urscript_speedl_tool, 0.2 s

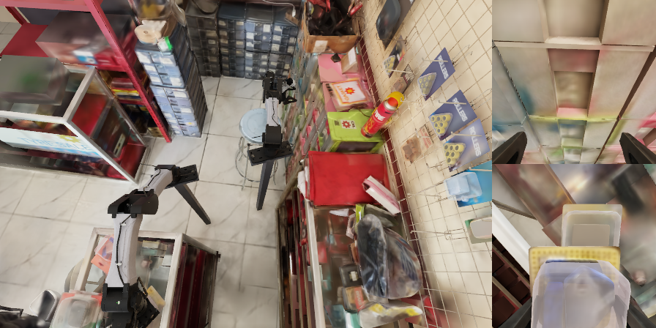R -350 941 -118, -17 96 -22, -76 2 65, 71. L 307 1209 1027, 97 26 -1, 0 -2 -100, 91. Camera 1313, 0 91 41, 100 0 0

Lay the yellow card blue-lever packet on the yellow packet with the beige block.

speedl(in_tool([-0.002, 0.002, 0.003, 0.00, -0.02, -0.02]), a=5) # right
rq_move(74) # right
speedl(in_tool([-0.006, 0.007, 0.001, -0.01, 0.01, -0.02]), a=5) # left
rq_move(0) # left
